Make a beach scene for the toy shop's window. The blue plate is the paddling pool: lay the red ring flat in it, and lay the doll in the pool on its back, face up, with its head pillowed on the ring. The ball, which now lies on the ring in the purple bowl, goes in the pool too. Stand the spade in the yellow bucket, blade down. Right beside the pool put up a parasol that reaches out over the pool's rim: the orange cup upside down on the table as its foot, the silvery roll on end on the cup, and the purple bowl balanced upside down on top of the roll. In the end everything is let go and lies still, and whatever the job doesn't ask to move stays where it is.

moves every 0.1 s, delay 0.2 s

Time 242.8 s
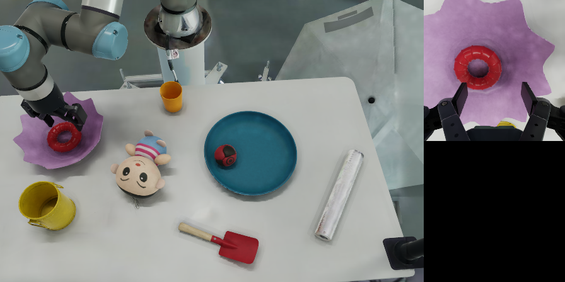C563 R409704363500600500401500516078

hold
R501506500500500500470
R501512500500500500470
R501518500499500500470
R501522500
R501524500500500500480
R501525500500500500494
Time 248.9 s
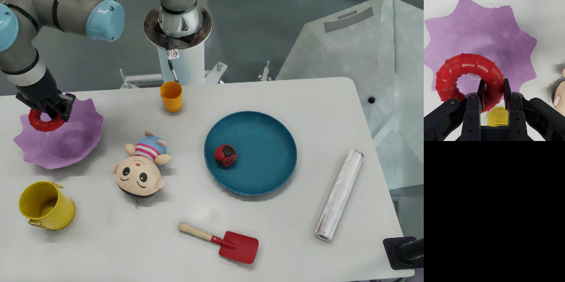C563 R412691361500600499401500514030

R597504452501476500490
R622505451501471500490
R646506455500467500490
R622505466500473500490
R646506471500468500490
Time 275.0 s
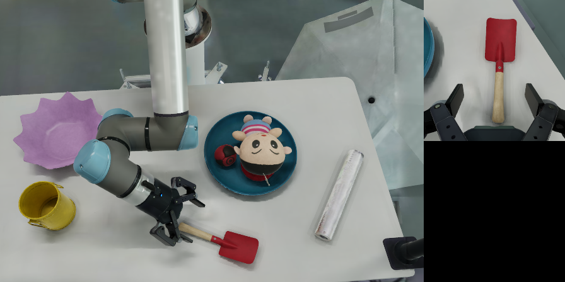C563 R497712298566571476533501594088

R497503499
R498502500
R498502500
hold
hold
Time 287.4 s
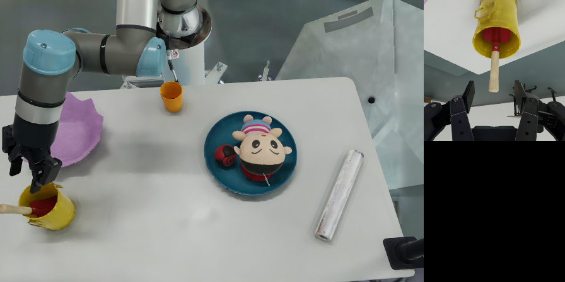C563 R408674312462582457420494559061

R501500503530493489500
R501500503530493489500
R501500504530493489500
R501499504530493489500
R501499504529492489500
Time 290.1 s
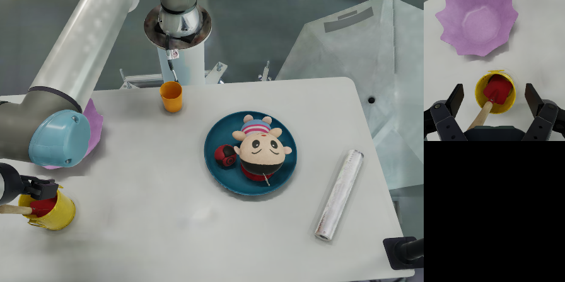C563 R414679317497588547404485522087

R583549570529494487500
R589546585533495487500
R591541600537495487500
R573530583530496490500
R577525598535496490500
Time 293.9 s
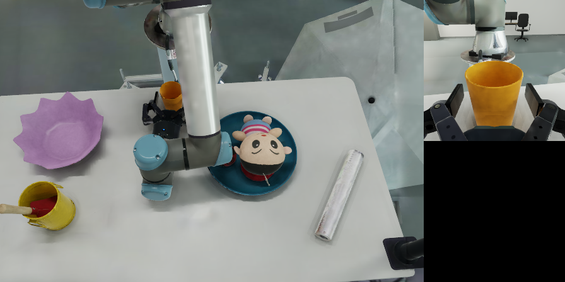C563 R478713398508504600400500508078

R500503500500500500460
R500497500500500500460
R500491500500500500460
R500485500500500500460
R500479500
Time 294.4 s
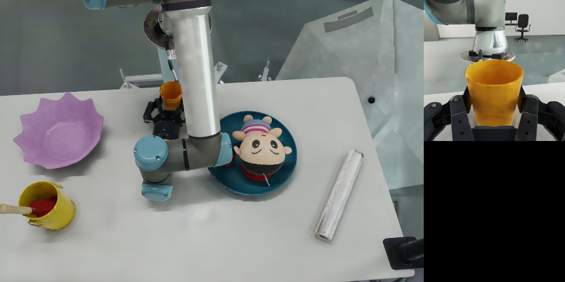C563 R478713398508504600400500508060

R500475500
R500480500
R500480500
R500479500
R500477500
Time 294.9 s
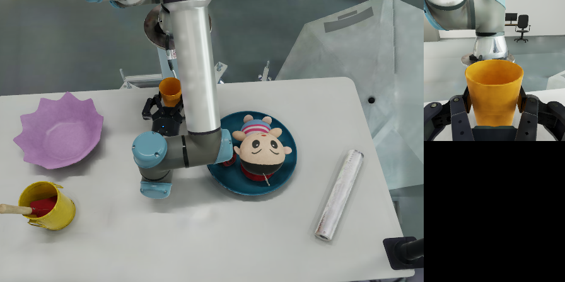C563 R478707398508504600400500508060

R500475500
R500480500
R500486500498499478490
R500491500496498456490
R500495500495497436490
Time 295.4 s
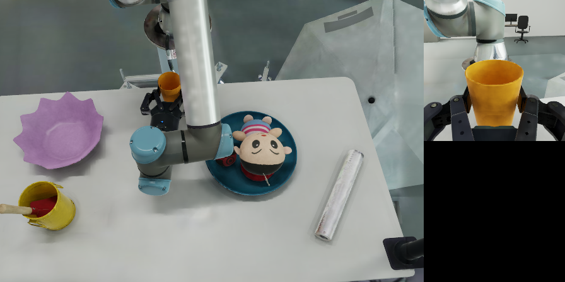C563 R478701398508504600400501508060

R500497500494496422490
R500498500493496415490
R500498500493496412490
R500498500493496410490
R500499500493496409490
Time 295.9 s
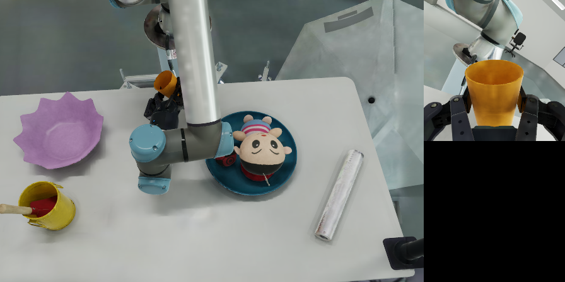C563 R478700398507504600426567503060

R500499500493496407490
R500499500493496406490
R500499500494497426490
R500499500496498447490
R500499500497499466490
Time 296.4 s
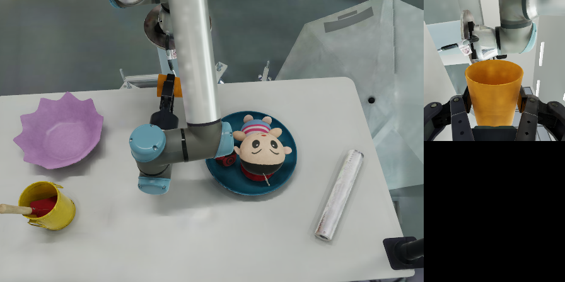C563 R477700398507504600512599495060

R500499500498499482490
R500499500499500491490
R500499500499500496490
hold
hold
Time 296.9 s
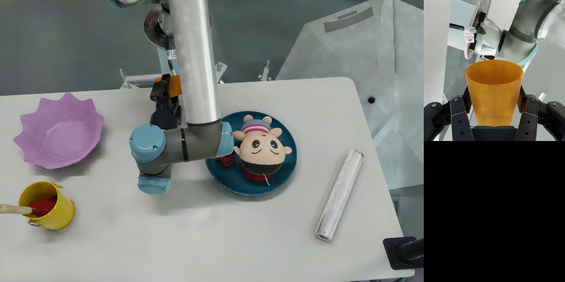C563 R477700398508504600534594493060

hold
R503500496500501499490
R510500485499504495490
R521501469498508489490
R534502448496514482490
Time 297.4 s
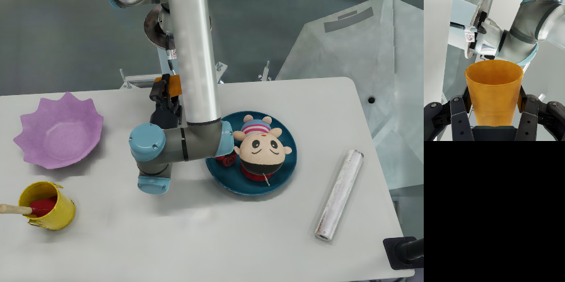C563 R478700397508505600535593492060

R546503428493519474490
R556503410489523467490
R563502394485527462490
R566500383481529458490
R551500407484523467490
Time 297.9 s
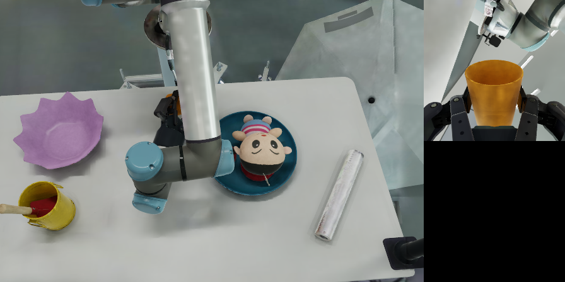C563 R493700374531508595557578475060

R549498403481524467490
R547497401478525466490
R547495394474527465490
R544494391471527464490
R539493397470526467490
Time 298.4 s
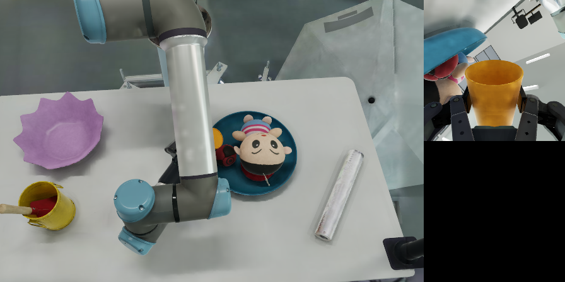C563 R508699343558511580570544443060

R531492408472524471490
R523493425476520477490
R516495445482515484490
R509498465488510490490
R505500480494505494490
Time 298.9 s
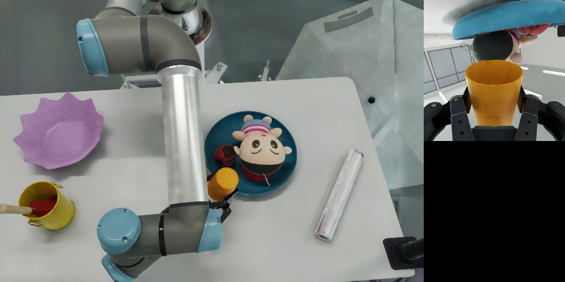C563 R518696317578511561561506421060

R502501490497503497490
R501502495
R501503498
R500503499
R500503500
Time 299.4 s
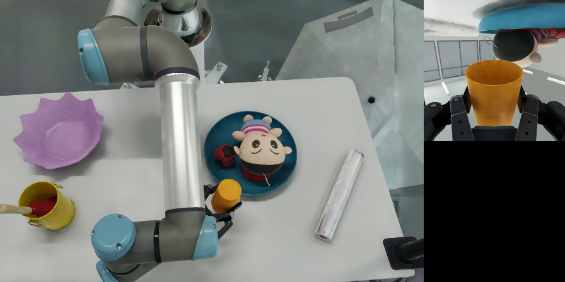C563 R519696314581511558558500419060

R500502500
hold
hold
hold
hold
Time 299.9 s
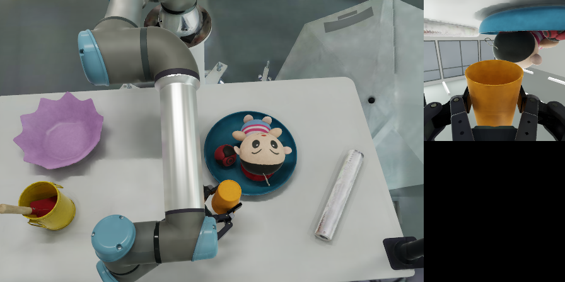C563 R519697313581510558558500419060

hold
R500505500
R500511500
R500517500
R501522500
R501524500
R501525500
R501526500
R501526500
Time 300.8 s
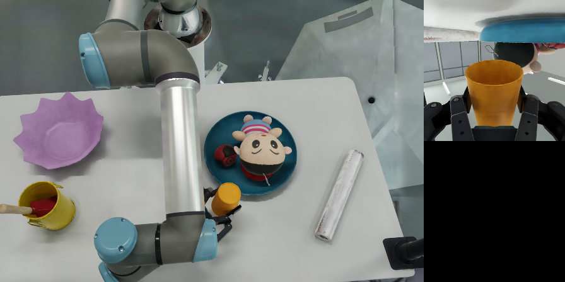C563 R519702313581510558558500419060

R501526500
R501526500
R501525500
R501520501
R501516501
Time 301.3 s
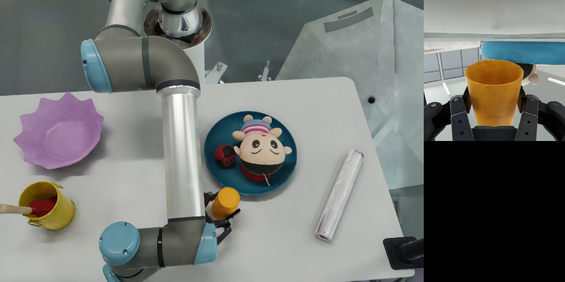C563 R519710313581510558558500419060

R501512501
R501509501
R501507500500500500521
R501505500500500500521
R501503500500500500521
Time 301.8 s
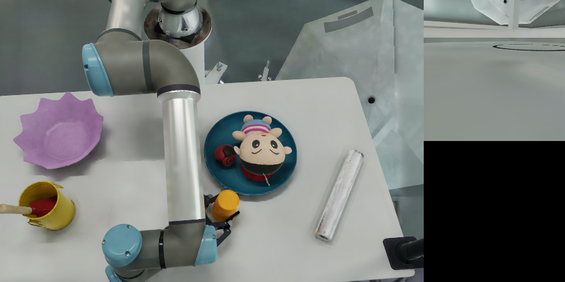C563 R519713313581510558558500419060

R501502500500500500521
R501501500500500500520
R501501500500500500505
R500495500
R500489500
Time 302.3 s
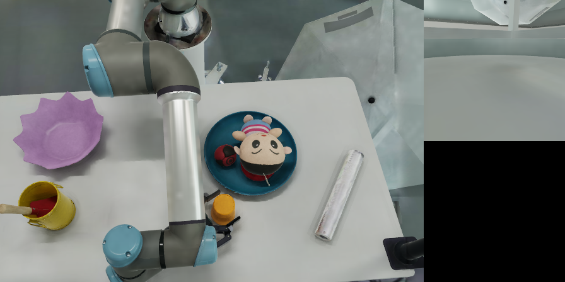C563 R519714313581510558558500418081

R500483500
R500477500
R500478500
R500477500
R500476500
R500475500
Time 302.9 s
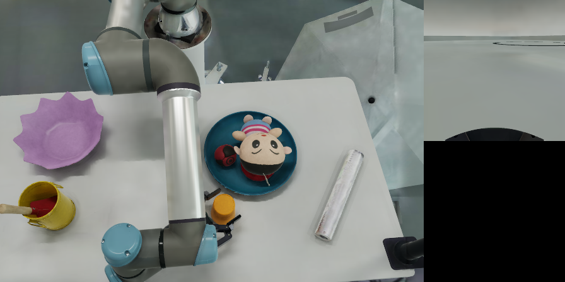C563 R519710313581510558558500419081

R500473500
R500477500
R500477500
R500478499
R499482499496497507500
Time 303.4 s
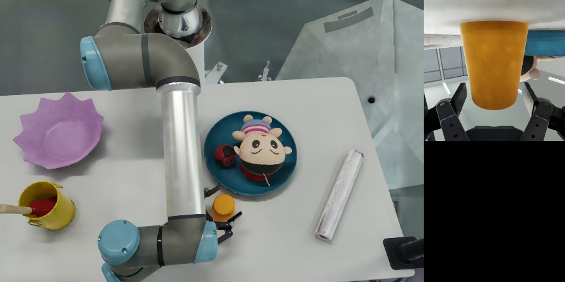C563 R519703314581510558558501419081

R499486500492495514500
R499488500488493520500
R498489500485492524500
R498491500484492526500
R498493499483491527500
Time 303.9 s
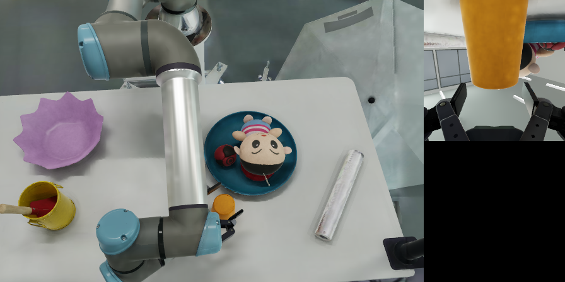C563 R519700314576523560562502421081

R498496499483491528500
R498497499482491528500
R498498499486494521500
R498498499490496514500
R499497499494498508500
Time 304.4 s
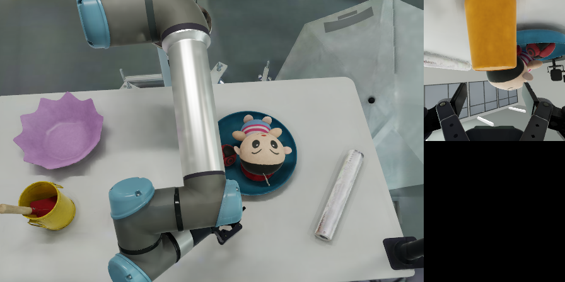C563 R519699314560553560568508427081

R499497499497499504500
R499497499
R499497500
R499497500
R500498500
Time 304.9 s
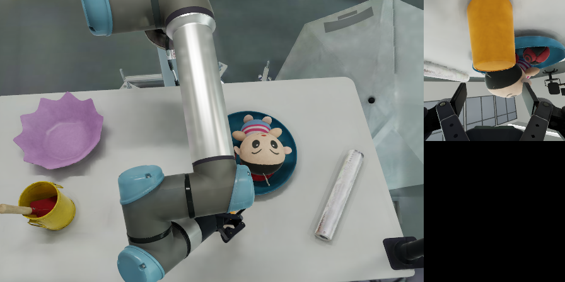C563 R518699313555560559568509428081

hold
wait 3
R505502500499499501500
R520507501497495504500
R542515503492491508500
R567523505487486513500
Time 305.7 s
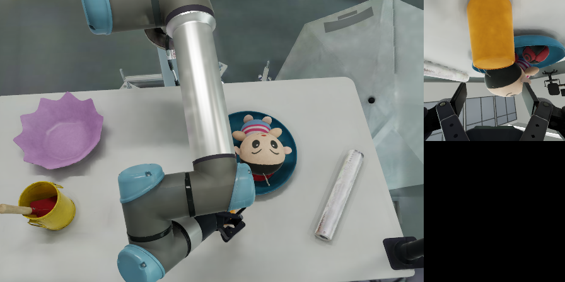C563 R519699313554560559569509428081

R592529507481482517500
R613532509476480520500
R629531512471480521500
R603523510476485516500
R608519512474487513500
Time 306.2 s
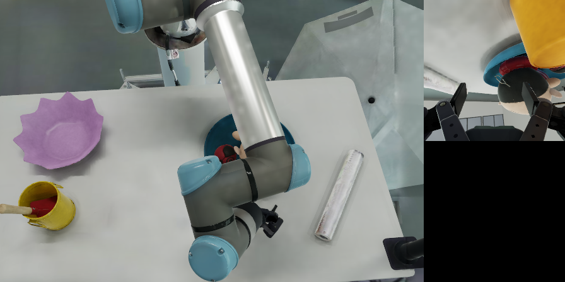C563 R544707315533577554579509439081

R608514514474489511500
R611511517473490509500
R603507518475492507500
R582503516480494504500
R555501511486496502500
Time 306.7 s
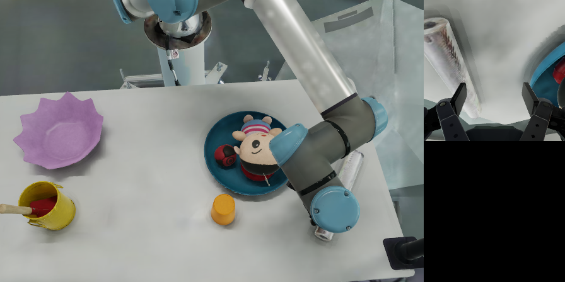C563 R577712319515593534586505448081

R532500507492498501500
R517500504495499500500
R508500502
R503500501
R501500500
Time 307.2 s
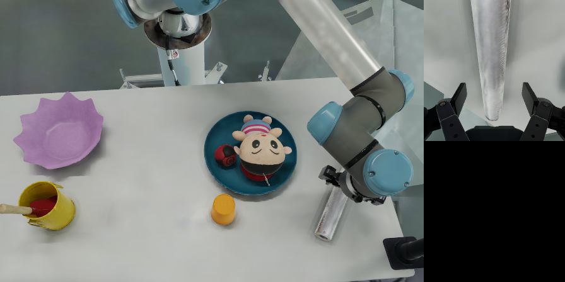C563 R590712322513596523587500451081

hold
hold
hold
hold
R500506500501500500492
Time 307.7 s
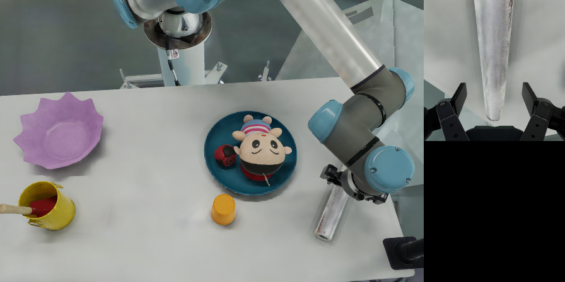C563 R591712322513597522587499451081

R500512500501500500492
R500518500501500500492
R500523500
R499524500
R499524500
R499520500
